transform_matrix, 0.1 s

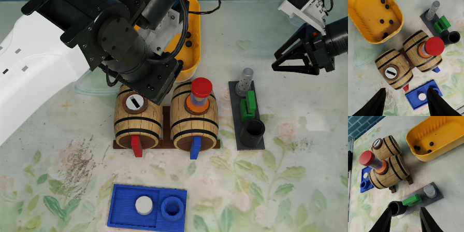R 420 -194 174, 0 79 -61, 87 -31 -39, 40. L 337 42 237, 32 -19 -93, -57 -82 -2, 58. Camera 11 4 730, 46 0 -89, 0 -100 0
right matrix: 0.499 0.867 0.004 0.420 0.525 -0.306 0.794 -0.194 0.689 -0.394 -0.608 0.174; gripper: 0.040
left matrix: 0.760 -0.567 0.317 0.337 -0.533 -0.823 -0.194 0.042 0.371 -0.022 -0.928 0.237; gripper: 0.058

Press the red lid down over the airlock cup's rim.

left matrix: 0.764 -0.551 0.336 0.333 -0.513 -0.834 -0.203 0.054 0.392 -0.017 -0.920 0.245; gripper: 0.059
